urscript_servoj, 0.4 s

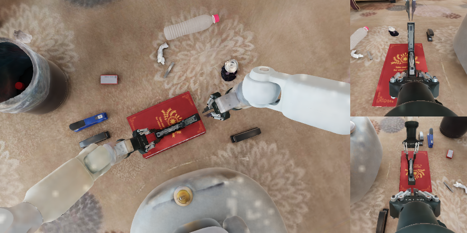R joints -2 37 -69 90 21 -14 -39, 372 -153 175, -4 42 -91, 100 9 0, 10. L joints 6 -57 91 -68 -47 -14 15, 356 26 66, 6 -70 -71, -100 -8 0, 31. Camera 333 -23 1120, 7 -3 -100, -31 -95 1
servoj([-0.0361, 0.6480, -1.2011, 1.5778, 0.3701, -0.2459, -0.6861]) # right
rq_move(229) # right
servoj([0.1064, -0.9952, 1.5848, -1.1918, -0.8147, -0.2411, 0.2582]) # left
rq_move(177) # left

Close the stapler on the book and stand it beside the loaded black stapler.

servoj([-0.0375, 0.7529, -1.1947, 1.6217, 0.3817, -0.4101, -0.6424]) # right
rq_move(231) # right
rq_move(255) # left
